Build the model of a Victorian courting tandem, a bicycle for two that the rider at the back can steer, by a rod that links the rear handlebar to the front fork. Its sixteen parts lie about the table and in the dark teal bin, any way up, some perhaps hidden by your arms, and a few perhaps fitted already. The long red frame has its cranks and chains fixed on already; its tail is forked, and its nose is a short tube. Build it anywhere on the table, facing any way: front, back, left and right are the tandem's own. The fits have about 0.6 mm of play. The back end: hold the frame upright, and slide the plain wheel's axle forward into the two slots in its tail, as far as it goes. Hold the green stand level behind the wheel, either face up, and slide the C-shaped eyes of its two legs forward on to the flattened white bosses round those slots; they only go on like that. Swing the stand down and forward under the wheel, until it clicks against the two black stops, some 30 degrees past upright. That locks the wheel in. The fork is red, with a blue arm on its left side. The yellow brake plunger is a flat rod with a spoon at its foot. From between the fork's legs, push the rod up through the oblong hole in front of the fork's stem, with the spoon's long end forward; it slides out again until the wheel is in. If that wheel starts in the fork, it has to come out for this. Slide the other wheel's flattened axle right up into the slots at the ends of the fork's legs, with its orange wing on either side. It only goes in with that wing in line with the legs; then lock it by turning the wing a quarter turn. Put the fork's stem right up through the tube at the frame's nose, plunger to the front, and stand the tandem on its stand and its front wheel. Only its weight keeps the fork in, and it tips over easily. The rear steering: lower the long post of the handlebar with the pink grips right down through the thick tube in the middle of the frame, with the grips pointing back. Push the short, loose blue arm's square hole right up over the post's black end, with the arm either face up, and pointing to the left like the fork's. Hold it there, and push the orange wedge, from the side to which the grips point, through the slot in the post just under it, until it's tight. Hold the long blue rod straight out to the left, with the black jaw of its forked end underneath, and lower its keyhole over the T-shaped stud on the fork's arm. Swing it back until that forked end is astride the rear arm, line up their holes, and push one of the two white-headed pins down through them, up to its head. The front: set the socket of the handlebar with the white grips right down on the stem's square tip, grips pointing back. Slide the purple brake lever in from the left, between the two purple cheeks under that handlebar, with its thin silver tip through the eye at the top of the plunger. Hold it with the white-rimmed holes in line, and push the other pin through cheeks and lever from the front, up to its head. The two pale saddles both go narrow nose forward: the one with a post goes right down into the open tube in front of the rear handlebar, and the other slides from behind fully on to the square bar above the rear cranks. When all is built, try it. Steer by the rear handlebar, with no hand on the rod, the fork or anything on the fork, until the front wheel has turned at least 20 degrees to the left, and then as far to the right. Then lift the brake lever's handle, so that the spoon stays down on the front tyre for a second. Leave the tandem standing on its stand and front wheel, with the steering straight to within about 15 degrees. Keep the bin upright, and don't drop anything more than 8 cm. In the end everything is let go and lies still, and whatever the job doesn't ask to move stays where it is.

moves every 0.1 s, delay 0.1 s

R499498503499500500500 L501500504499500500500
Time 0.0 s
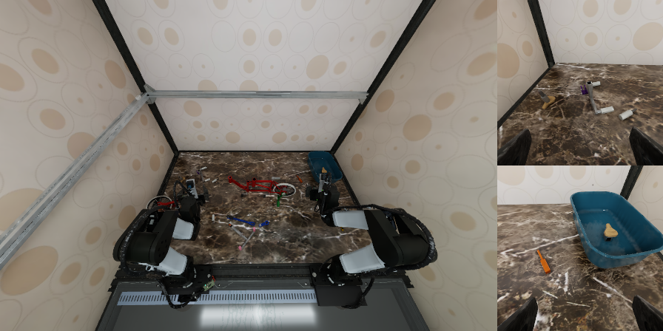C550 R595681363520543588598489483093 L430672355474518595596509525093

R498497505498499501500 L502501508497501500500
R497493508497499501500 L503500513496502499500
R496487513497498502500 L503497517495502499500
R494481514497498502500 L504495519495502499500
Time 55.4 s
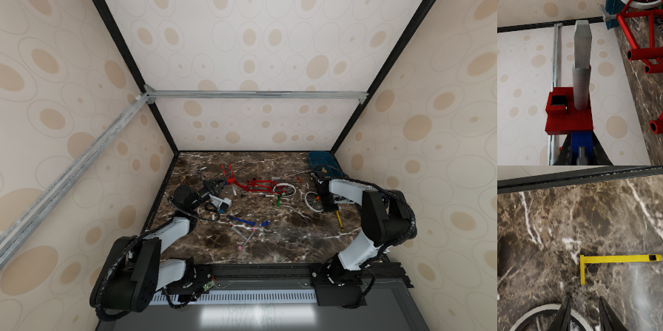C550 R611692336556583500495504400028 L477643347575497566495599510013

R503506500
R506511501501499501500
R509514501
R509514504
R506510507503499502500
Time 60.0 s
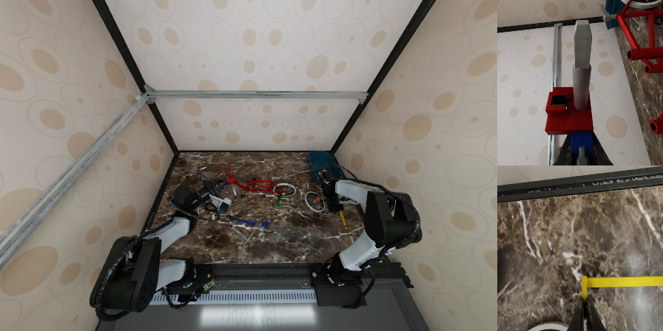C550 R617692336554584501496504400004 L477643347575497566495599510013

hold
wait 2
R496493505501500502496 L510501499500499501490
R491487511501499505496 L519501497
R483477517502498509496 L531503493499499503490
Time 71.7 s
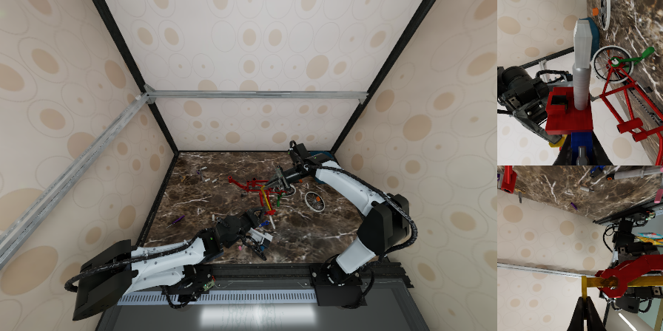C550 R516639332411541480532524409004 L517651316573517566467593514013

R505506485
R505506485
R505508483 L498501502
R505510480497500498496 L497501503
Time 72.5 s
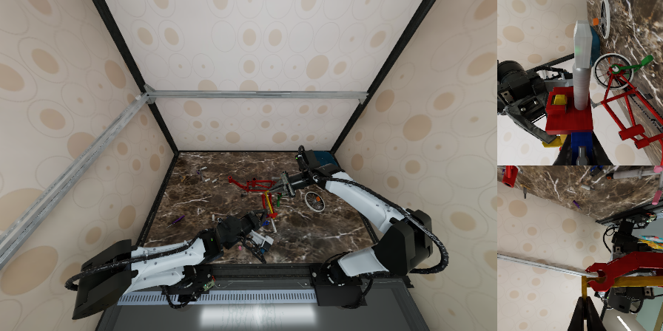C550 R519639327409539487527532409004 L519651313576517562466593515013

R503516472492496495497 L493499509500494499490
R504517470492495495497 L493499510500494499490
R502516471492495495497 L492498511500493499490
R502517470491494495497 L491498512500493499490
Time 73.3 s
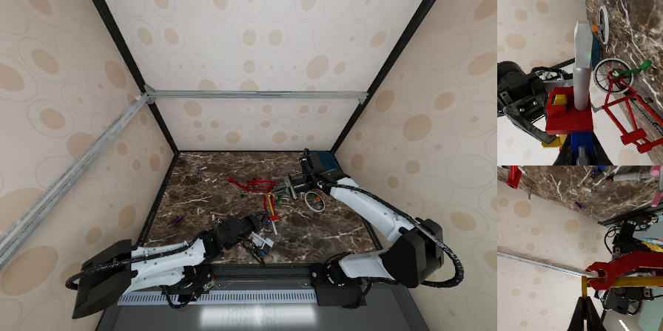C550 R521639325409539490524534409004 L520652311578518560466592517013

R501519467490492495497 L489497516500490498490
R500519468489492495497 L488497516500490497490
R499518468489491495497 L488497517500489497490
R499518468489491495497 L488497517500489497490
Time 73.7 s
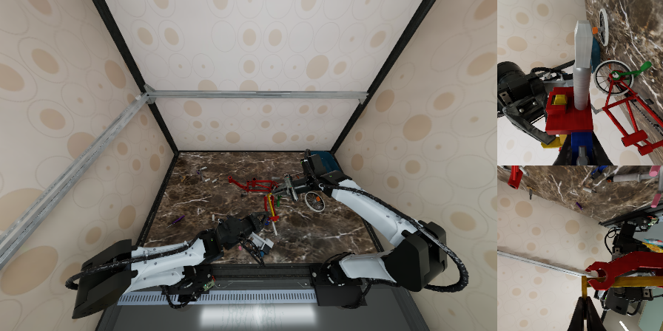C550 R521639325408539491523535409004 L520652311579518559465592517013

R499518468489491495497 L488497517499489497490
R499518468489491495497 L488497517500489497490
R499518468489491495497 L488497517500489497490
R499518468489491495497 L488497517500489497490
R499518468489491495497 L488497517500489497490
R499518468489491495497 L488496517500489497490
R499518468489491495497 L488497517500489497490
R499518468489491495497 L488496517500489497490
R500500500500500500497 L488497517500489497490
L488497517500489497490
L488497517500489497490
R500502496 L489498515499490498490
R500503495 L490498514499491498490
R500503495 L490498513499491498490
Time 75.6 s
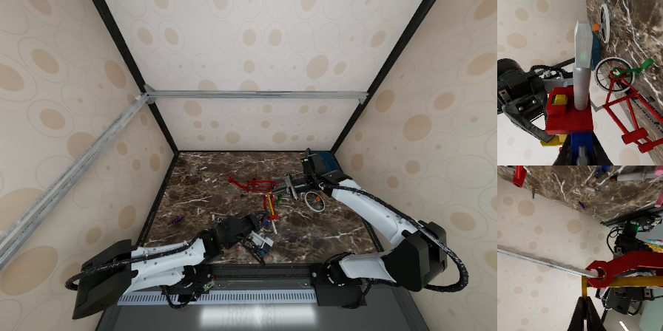C550 R521638326408539492523536409004 L520651312578517561466593517013

R494507501494495497497 L492500511499492499490
R495507500494495497497 L493500508499494499490
R495507499494495497497 L495500506499496499490
R495508498494495497497 L496501504
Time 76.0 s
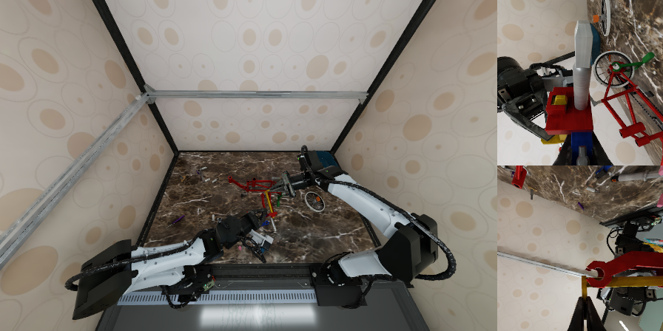C550 R519638328409540490525534409004 L518651314575517564466593515013

R496508498493495497497 L498501503
R495508498493495497497 L498501502
R495508498492495497497
R496509498492495498497
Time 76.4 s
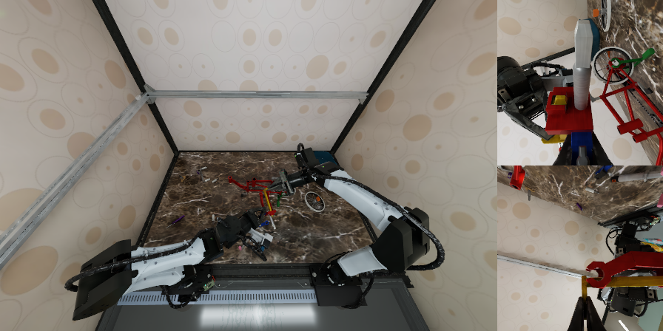C550 R517638330410541487528532409004 L517651316573517567467593513013

R496509498492495497497 L502501497
R496509498491495497497 L503501496
R497509497492495497497 L504501495501503502490
R499509495493496498497 L504502495501504502490
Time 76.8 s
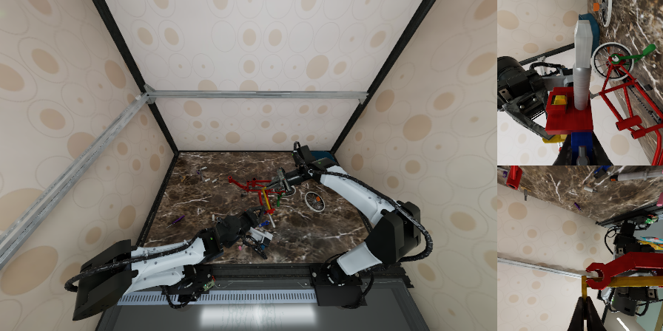C550 R516638331411542483531530410004 L516651317571516569467594512013

R500509494493497498497 L505502494501505502490
R501509495493498497497 L505502494501505502490
R501509495493499497497 L505502494501504502490
R501509495493499497497 L505502494501504502490
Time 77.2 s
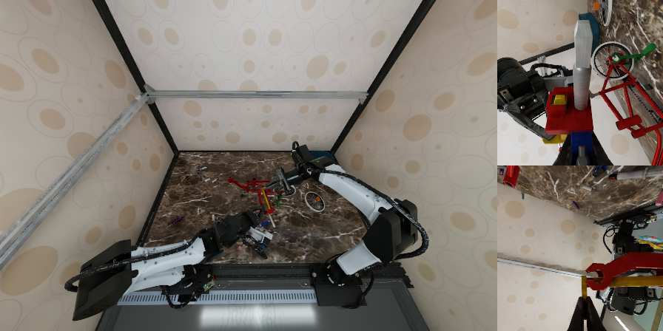C550 R516639331411542482532529410004 L516651317571516568467594512013

R500508496494499498497 L504502495501504502490
R500505501497500499497 L505503494500504502490
R499501505 L506504492500505502490
R499499506 L506504492499505501490
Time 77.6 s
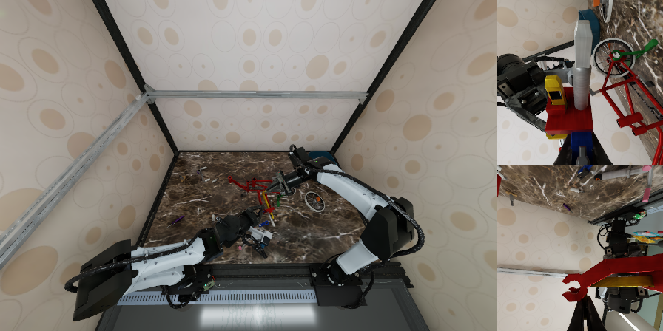C550 R516641328412542477534521408004 L516650317570515570467593513013

R499498505 L506503492499505501490
R499499505 L505503494499504501490
R498499504 L504503495499504501490
R498498504 L504503495500504501490
R498498504 L504503495500504501490
R499498505 L504503495499504501490
R499499504 L504503495499503501490
R499499504 L504503495499503501490
R498498504 L504503495499503501490
R498498504 L504503495499503501490
R498499504 L503503495500503501490
R499499504 L503502496500503501490
R499499503 L503502496500503501490
R499499503 L503502496
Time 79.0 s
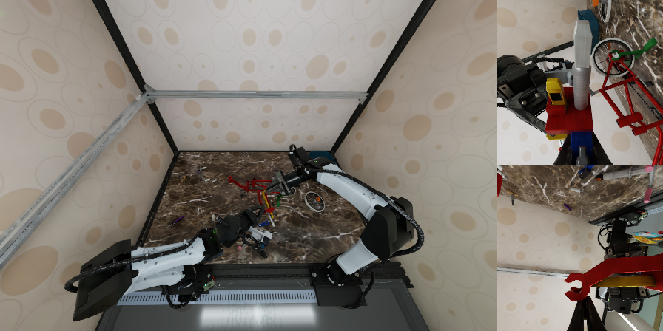C550 R516641329412543478534523409004 L516651317571516569466593513013

L502500497
R500499498 L500498500
R501499498 L500497500
R501499498 L500498501
R501499498 L500498501
R500499497 L499498501
R500498497 L499497501
R500498498 L499498501
R501498498 L499498501
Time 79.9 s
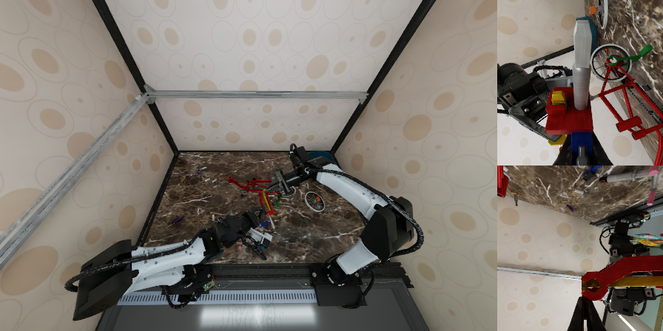C550 R516641330412543479533523409004 L517652316572517567465593514013

R500499498 L499498501
L499499501
L499499502
R501499497 L499499502
R502500496 L499499502
R502500495 L499499502
R503500493 L499499502
R503500491500500501497 L499499501
R504500490 L499499501
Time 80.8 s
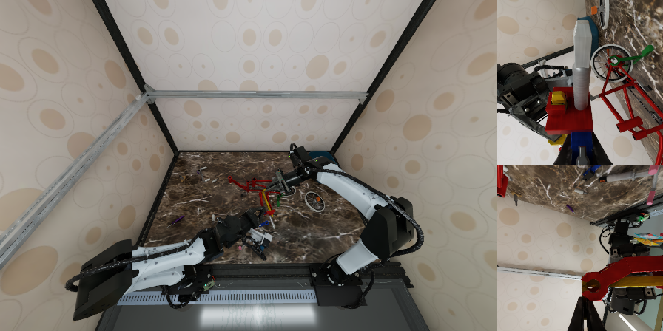C550 R516641330412543479533523409004 L517652316572517567465593514013

R505500489 L499498502
R505500489500501501497 L498498503
R505500488 L498498503
R505501487 L498498503
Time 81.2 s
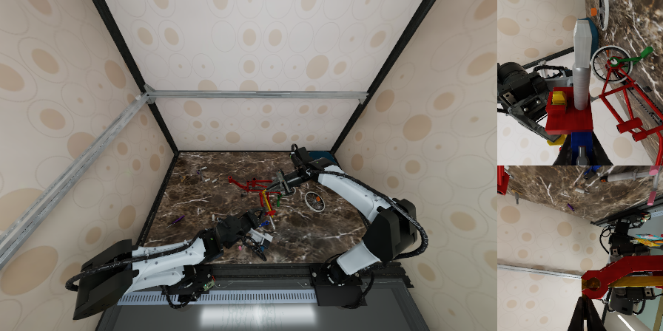C550 R516641329411542480532526409004 L517652315573517566465593514013

R505502487498500500497 L498498503
R506503486497500500496 L498498503
R505504486496500500496 L498498503
R505504486495500499496 L498498503
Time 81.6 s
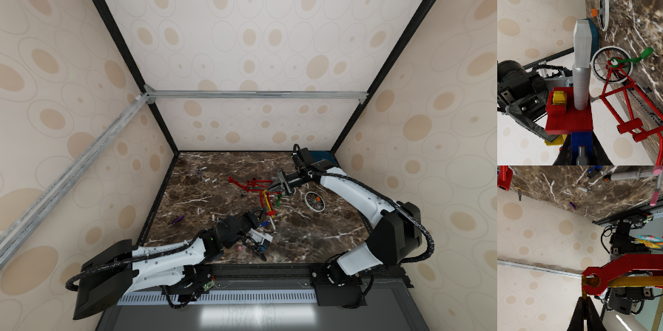C550 R517640329410541482531529410004 L517652315573517566466593514013

R505505487495500499496 L498498503
R504505487495500498496 L498498503
R504505487495500498496 L498498502
R504505487495500498496 L499499502
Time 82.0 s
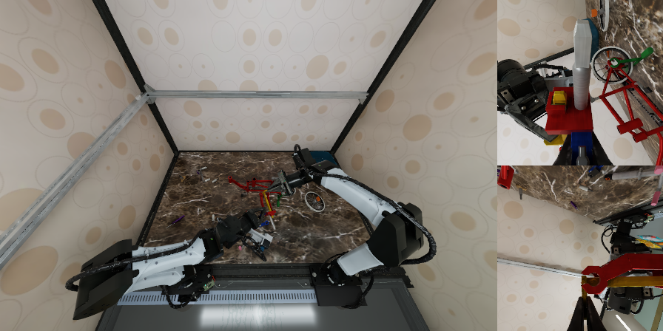C550 R517640328410540482531529409004 L517652315573517566466593514013

R504504488495500498496 L499499502
R502502492497500499496 L499499501
R501501496
R500501497
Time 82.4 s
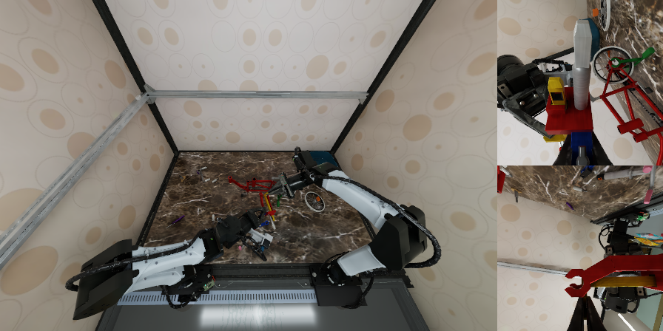C550 R518641326411541481531526408004 L517651315573516566466593514013

R500500499
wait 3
R500500498
R501500496
R502501494
R502501494
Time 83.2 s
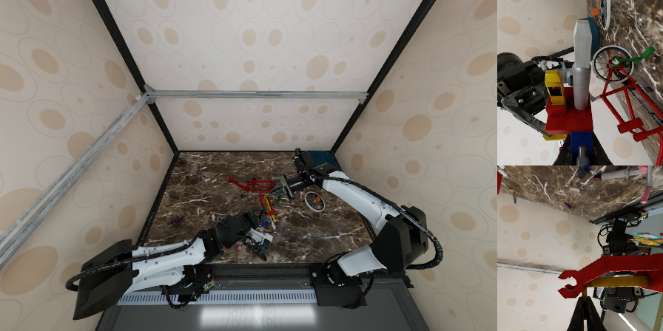C550 R518642325411541481531525408004 L517651315573516566466593514013

R501501494
R501500495501499500496
R501500496
R501500495
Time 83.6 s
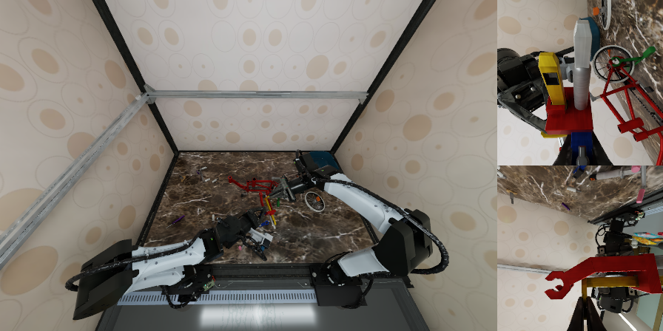C550 R519642323411541480531524408004 L517651315573516567467593514013

R502501494
R502501493
R501501496
hold
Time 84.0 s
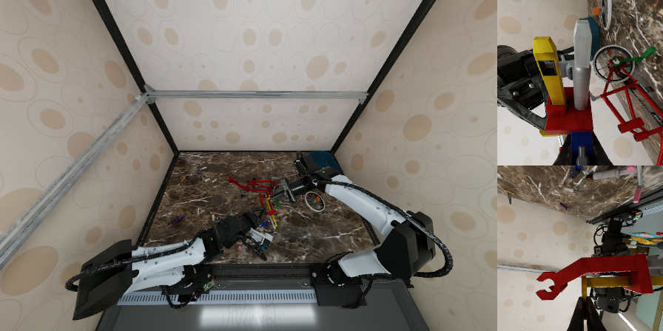C550 R520642321411541480532524408004 L517651315573516567467593514013

hold
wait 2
R500500498
R501501495
R502501494
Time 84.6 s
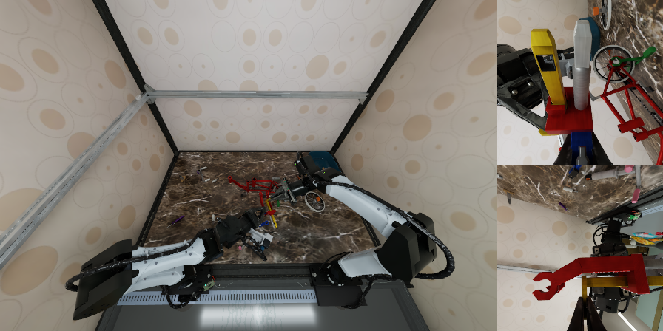C550 R520643320411541480532524408004 L517651315573516567467593514013

R502501493
R502501494
R502501493
R502501494
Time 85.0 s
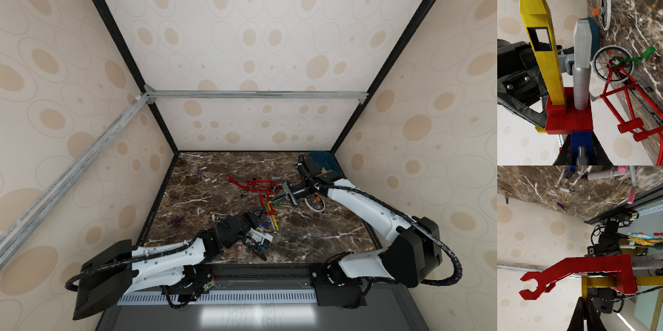C550 R521643317411541480532524409004 L517651315573516566466593514013

R502501493
R501500496
hold
hold
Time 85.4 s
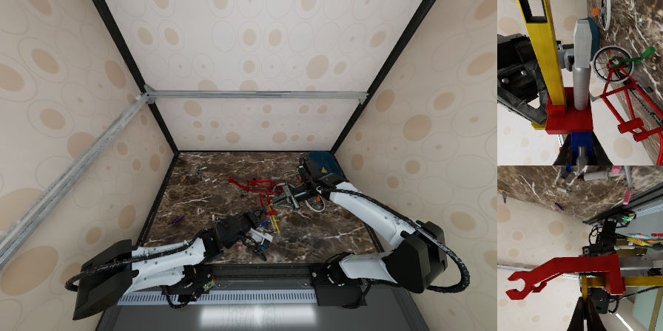C550 R522644315411542480532525409004 L517651315573516566466593514013

hold
hold
hold
hold
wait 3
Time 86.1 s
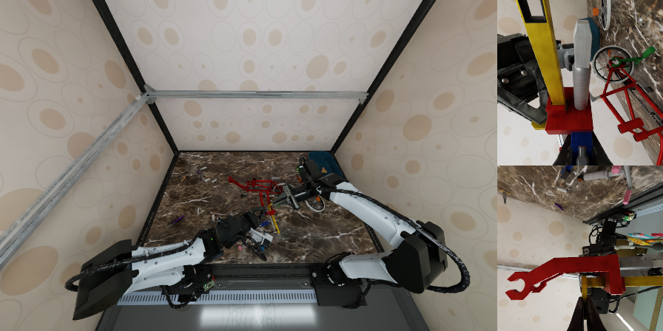C550 R521644315411542480532525409004 L517651315573516567466593514013

hold
R499499501500500500524
R499499500500500500524
R500499501500500500518
R501500503 L501497500
R501501503 L501495500
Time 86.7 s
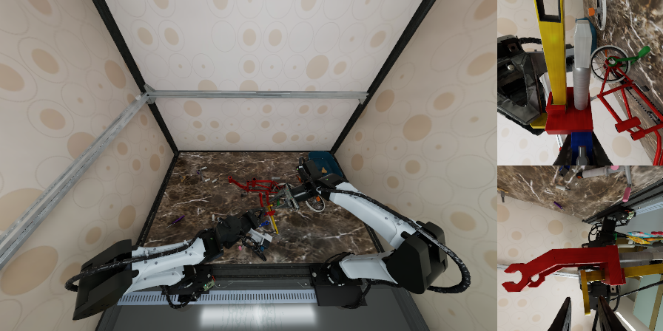C550 R521643315411541479533524409027 L517652315572518567464592513013

R501501503 L501496500
R504499503 L501495500
R507498503 L501496500
R510496504 L501496500
R513496504 L501496501
R513496502 L501496501
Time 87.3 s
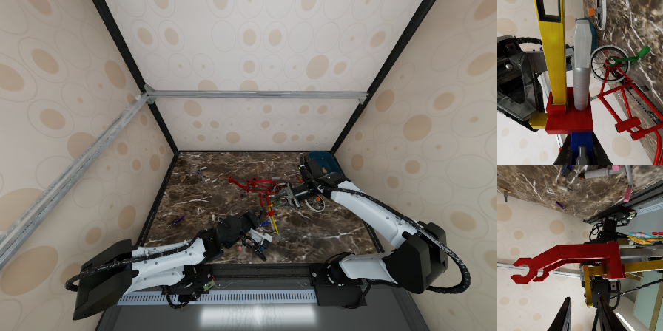C550 R523642316411541481532526409027 L517652315572518567464592514013

R512498501 L501496500
R510501499 L500497500
R509502500498499499500
R509502500497499499500
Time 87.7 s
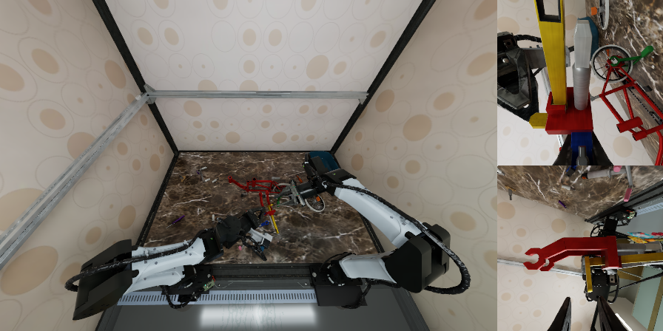C550 R526640317411541481531527409027 L517651316573517567465593514013

R510502501497499499500
R507502501497499499500
R505504500497499499500
R502504499497498499500
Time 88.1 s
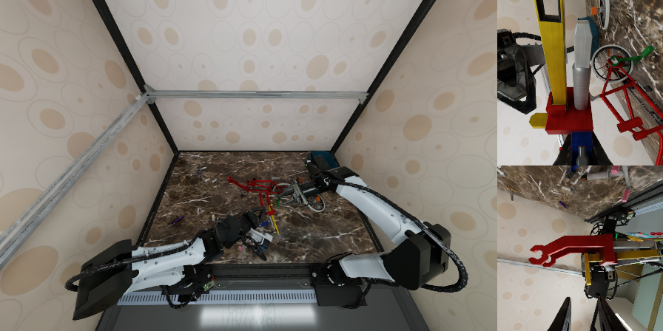C550 R528639317411541481531527409027 L517651316573517567466593514013

R502504500
R501504501
R501505500
R501504500
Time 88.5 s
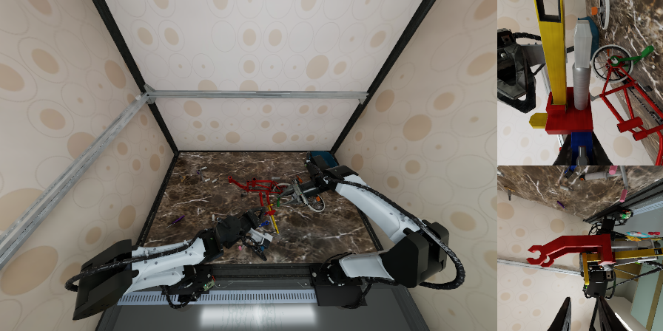C550 R529639317411542480533526409027 L517651316573517567466593514013

R501502500
hold
hold
hold
